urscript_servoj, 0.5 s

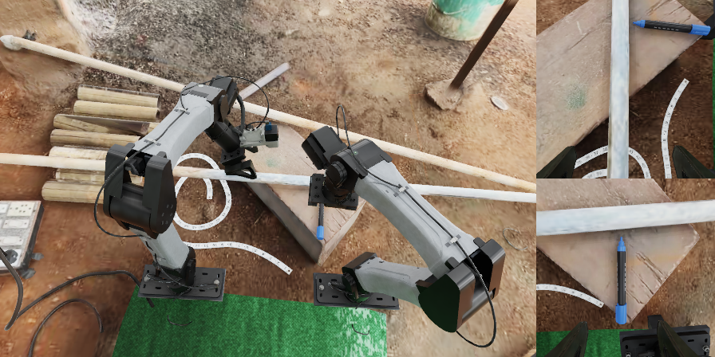R joints 35 63 59 -76 10 38, 174 -134 255, 24 -4 -97, -8 -100 2, 59. L joints -15 91 77 -68 31 71, 271 56 256, -4 -53 -85, -100 -2 6, 83. Camera -198 11 946, 52 1 -85, 4 -100 2
servoj([0.6092, 1.0991, 1.0289, -1.3197, 0.1724, 0.6709]) # right
rq_move(91) # right
servoj([-0.2642, 1.5964, 1.3354, -1.1941, 0.5436, 1.2358]) # left
rq_move(26) # left

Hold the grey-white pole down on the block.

servoj([0.6080, 1.0920, 1.0605, -1.3311, 0.1647, 0.6711]) # right
rq_move(88) # right
servoj([-0.2575, 1.5653, 1.3352, -1.1890, 0.5617, 1.2666]) # left
rq_move(25) # left
